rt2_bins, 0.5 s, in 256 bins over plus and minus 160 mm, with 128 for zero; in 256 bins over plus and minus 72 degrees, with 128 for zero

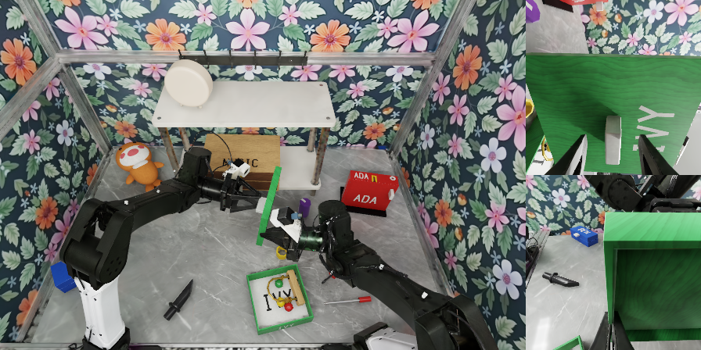R 251 -57 199, 25 94 -25, 97 -24 5, 3. L 348 -29 213, -21 -97 -13, -7 -12 99, 49. Camera -130 -44 883, 64 -1 -76, 0 -100 1

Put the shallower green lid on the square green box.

0 128 128 128 128 128 128 255 123 122 122 128 129 127 122
